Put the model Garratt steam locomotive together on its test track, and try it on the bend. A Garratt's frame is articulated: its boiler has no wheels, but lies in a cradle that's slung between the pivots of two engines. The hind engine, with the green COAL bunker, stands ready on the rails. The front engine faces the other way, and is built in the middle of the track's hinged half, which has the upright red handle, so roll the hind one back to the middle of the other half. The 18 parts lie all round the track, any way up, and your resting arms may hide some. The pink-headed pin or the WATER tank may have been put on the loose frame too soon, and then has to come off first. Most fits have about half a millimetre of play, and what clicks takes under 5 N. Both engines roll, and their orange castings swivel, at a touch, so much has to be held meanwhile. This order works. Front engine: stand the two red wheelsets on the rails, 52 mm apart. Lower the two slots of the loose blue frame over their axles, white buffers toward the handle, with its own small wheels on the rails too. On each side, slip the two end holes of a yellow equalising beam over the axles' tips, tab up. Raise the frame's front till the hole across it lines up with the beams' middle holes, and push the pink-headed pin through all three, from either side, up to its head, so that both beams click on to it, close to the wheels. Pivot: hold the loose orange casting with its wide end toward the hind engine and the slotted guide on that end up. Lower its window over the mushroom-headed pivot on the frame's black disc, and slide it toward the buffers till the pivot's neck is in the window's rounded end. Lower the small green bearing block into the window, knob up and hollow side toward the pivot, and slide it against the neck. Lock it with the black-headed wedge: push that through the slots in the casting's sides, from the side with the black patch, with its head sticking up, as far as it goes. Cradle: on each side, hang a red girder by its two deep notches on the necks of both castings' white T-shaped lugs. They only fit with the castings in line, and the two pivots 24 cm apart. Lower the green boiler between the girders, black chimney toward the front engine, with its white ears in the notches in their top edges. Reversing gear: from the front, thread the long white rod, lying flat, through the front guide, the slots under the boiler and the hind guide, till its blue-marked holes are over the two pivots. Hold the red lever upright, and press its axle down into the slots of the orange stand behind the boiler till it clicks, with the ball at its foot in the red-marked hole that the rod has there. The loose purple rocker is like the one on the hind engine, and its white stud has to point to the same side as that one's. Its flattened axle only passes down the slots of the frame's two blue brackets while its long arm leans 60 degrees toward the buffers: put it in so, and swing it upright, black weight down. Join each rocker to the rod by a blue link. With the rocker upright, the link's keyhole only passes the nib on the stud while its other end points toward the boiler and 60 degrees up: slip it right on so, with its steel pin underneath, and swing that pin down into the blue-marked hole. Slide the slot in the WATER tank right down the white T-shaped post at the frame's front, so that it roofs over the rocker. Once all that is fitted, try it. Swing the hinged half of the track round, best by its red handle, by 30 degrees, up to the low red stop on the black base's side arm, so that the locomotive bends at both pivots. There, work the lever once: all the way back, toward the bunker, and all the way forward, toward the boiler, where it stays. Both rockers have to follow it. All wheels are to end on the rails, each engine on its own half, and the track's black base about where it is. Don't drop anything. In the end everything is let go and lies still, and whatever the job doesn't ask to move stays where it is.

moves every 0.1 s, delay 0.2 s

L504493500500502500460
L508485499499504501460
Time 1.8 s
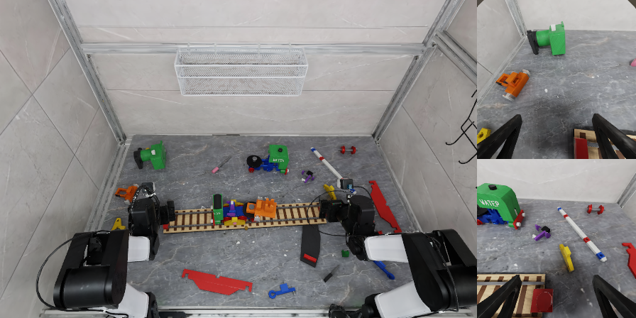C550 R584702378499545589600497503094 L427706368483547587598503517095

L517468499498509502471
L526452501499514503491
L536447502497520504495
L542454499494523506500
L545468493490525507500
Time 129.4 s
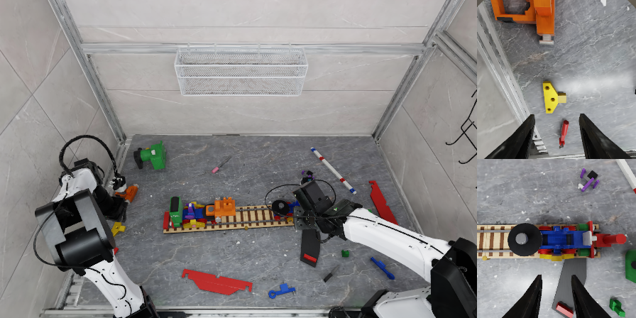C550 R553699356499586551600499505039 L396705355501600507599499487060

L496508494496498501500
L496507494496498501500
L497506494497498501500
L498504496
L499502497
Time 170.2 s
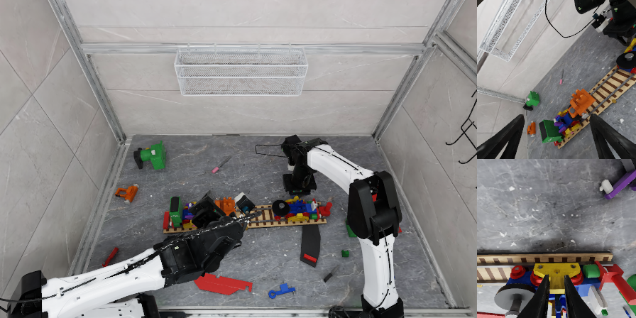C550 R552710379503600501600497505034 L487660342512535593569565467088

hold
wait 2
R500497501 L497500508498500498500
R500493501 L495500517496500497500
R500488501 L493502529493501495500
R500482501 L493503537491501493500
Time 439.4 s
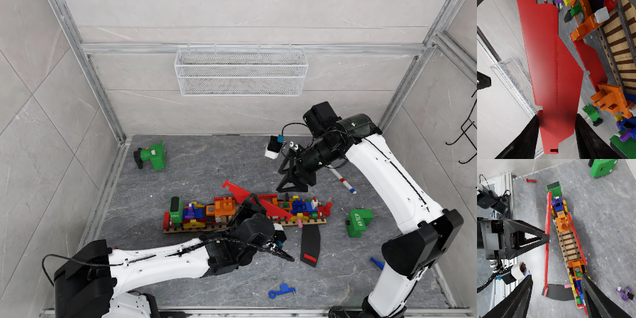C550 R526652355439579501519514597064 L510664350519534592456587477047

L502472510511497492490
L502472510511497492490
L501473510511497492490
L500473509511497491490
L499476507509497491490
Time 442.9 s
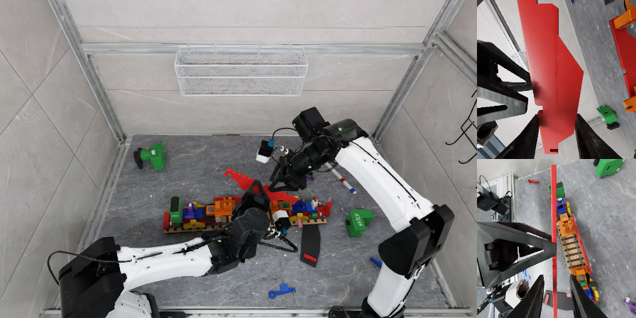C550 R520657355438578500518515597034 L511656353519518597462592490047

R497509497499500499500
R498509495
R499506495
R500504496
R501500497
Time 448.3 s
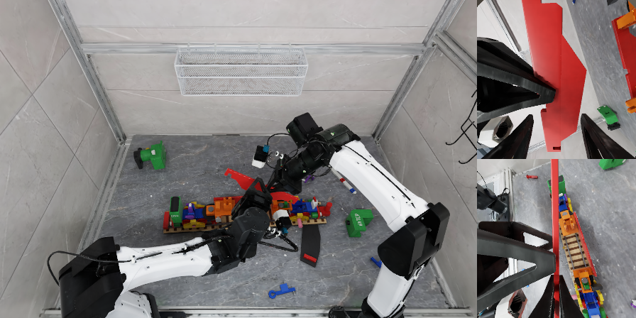C550 R519661354440580498519516597006 L511655354519517597462592491064

R499500499501499500495 L495496472499502498500
L491493470498502496500
R496504499502497495495 L489497475495502494500
R494508500503495491495 L489502480492503494500
R492518501505492484495 L489511485488506492500
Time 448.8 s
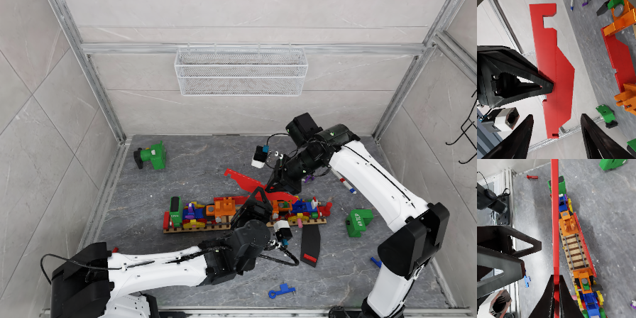C550 R518661354440580498518516597006 L511654344523518596464593492064

R494534502504492478495 L489518486484509490500
R498547502503492475495 L492521485482513487500
R502550503503493474495 L495522484480515486500
R504551505505493475495 L496522485480514486500
R504552506507493476495 L498521484480515486500
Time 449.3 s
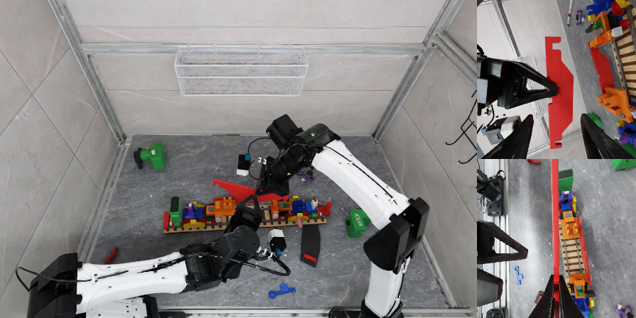C550 R511668353453588498506506600006 L506658340534527590475595481064

R505544506506494480495 L500517485484512489500
R506549506505495482495 L500517484484513489500
R507553507504496483495 L501516484484513488500
R509549506502497485495 L499513486486511490500
R508545506502499488495 L500511486486511489500
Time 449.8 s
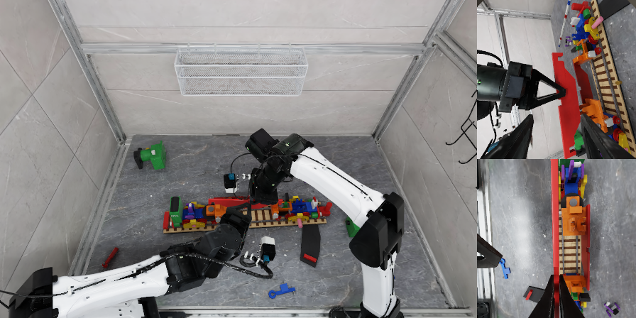C550 R509680353469595501497498600006 L504664337550537578485593466064

R508540505501500490495 L501511485486512489500
R509532504501500492495 L501509487488510491500
R509526504501500493495 L501509485487511490500
R509524503500501493495 L502509484487512489500
R510523501499501493495 L500510485487511490500
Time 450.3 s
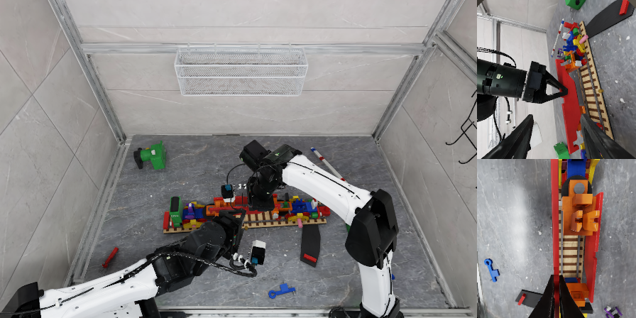C550 R509689354473596503495496600006 L502669335561540568491589455064

R511521500499501492495 L501507484488511490500
R511520500498501492495 L503503485489511490500
R512520499498501492495 L502503485490510490500
R511519499498501492495 L503503486490510490500
R511519499498501492495 L503502486491510490500
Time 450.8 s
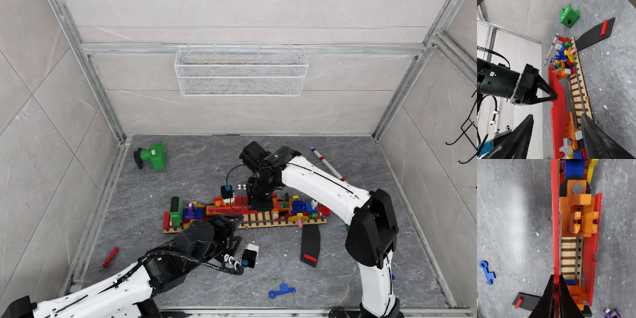C550 R509690355473596504495495600006 L500673333570542558495583445064

R510518499498501493495 L504500488492509490500
R508513498498501495495 L505495489494507491500
R506506499 L506492491497506493500
R503500500 L505490493498505494500
R501498499 L504491495499503495500
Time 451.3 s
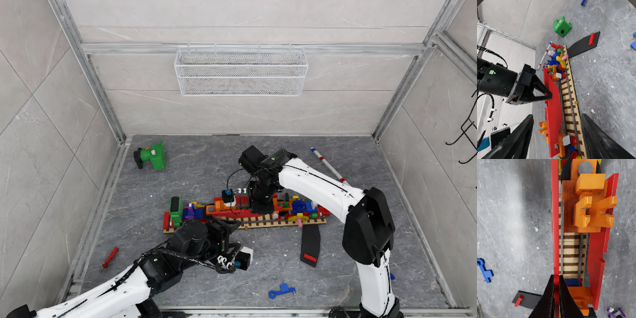C550 R511695355479598502495497600006 L500677331576543549496578438064

R500498499 L503491496500503495500
R500498499 L503491496500502496500
L502492497500502496500
R500498499 L501496498
L501498499
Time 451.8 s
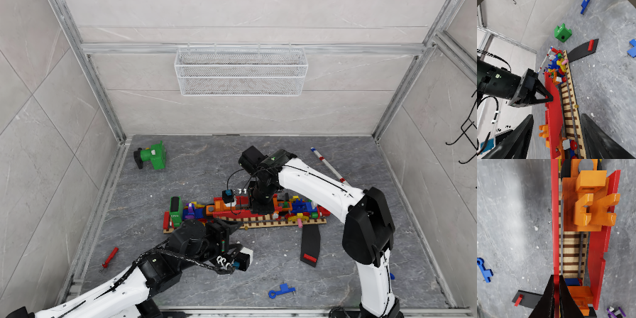C550 R511696355479598502495497600006 L500675330578540548498578437064

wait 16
R500501502
R500504503
R500506504
R499509506
R499510506
R499510506
R500510505
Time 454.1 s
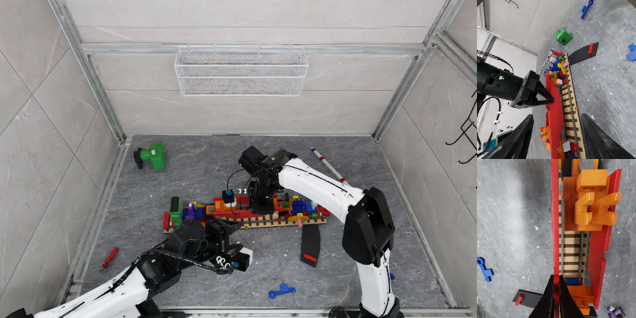C550 R512695355479598502495496600006 L501675329579540547498578437064

R500510504
R500510504
R500509503
R500507501
R500504499
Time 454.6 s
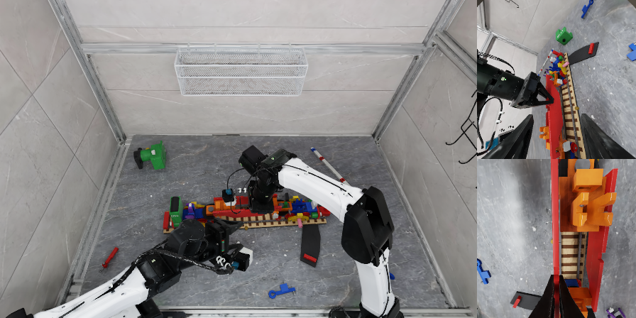C550 R511697356479598503496496600006 L500675329579540547498578437064

R501502498
R501501498
R502501498
R502501498
R502501498
hold
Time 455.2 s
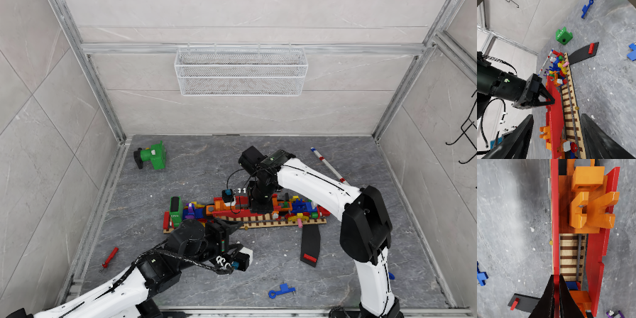C550 R511698356479598502495496600006 L500675329579540547498578437064

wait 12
R500501501499499500495
R499503501
R499505502
R499507502
R499509501
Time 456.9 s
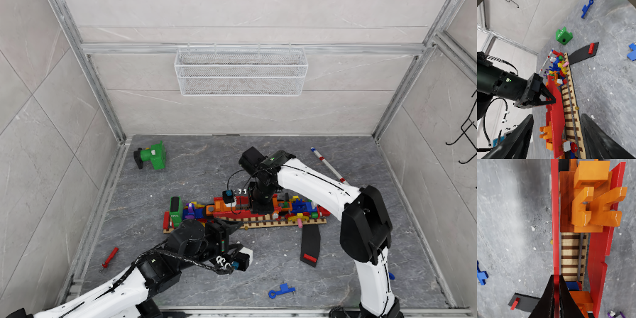C550 R512698356479598502495497600006 L500675329579540547498578437064

R499512499498500499495
R499511499
R498510500
R498509500
R498509500
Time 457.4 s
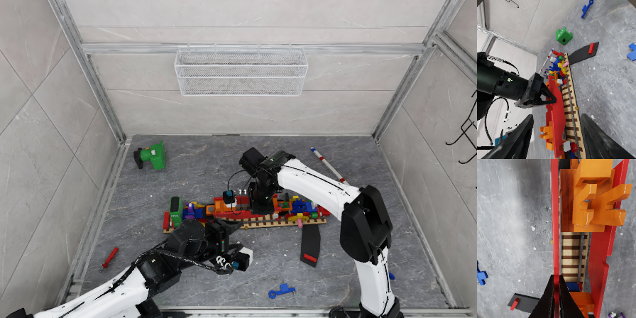C550 R512699356479598501494497600006 L500675329579540547498578437064

R498509500
R498509500
R499509500
R499507499
R500503499
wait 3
